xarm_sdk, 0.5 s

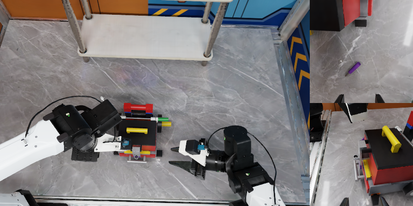R 158 -108 126, 17 92 -34, 98 -17 1, 35. L 184 133 122, 16 6 -98, -99 3 -16, 35. Camera -43 -40 890, 43 -1 -90, 2 -100 2
right.set_servo_cartesian([158.4, -108.4, 125.7, 177.6, -70.0, 82.3])
right.set_gripper_position(307)
left.set_servo_cartesian([184.1, 133.5, 121.8, -170.8, 3.9, -91.0])
left.set_gripper_position(309)

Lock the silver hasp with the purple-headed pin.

right.set_servo_cartesian([158.5, -108.4, 125.6, 178.1, -70.0, 81.8])
right.set_gripper_position(317)
left.set_servo_cartesian([192.6, 151.3, 116.3, -177.6, 8.5, -118.5])
left.set_gripper_position(316)
